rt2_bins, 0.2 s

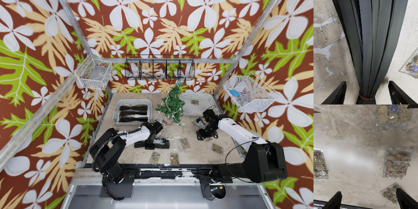R 234 -281 77, -1 0 -100, 34 -94 0, 85. L 199 112 19, 2 0 -100, -100 2 -2, 61. Camera -47 67 800, 63 0 -78, 0 -100 0

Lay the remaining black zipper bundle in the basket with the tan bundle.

0 128 128 128 128 128 128 14 128 129 124 128 128 128 94
